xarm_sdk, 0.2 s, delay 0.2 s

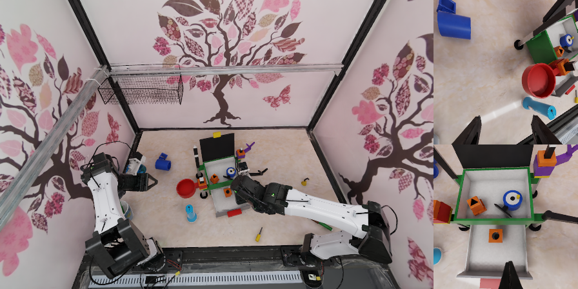R 228 -45 184, 64 20 -74, 26 -96 -4, 0. L 252 335 205, 40 -46 -79, -24 -89 40, 54. Camera -125 60 888, 64 -1 -77, -3 -100 -1
right.set_servo_cartesian([227.8, -44.7, 184.3, -177.3, -42.4, 13.3])
right.set_gripper_position(0)
left.set_servo_cartesian([252.3, 334.9, 205.2, 153.2, -27.7, -1.9])
left.set_gripper_position(492)

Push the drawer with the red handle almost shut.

right.set_servo_cartesian([174.7, -46.2, 158.1, -179.1, -36.3, 12.2])
right.set_gripper_position(1)
left.set_servo_cartesian([252.1, 335.0, 205.0, 153.3, -27.7, -2.0])
left.set_gripper_position(489)
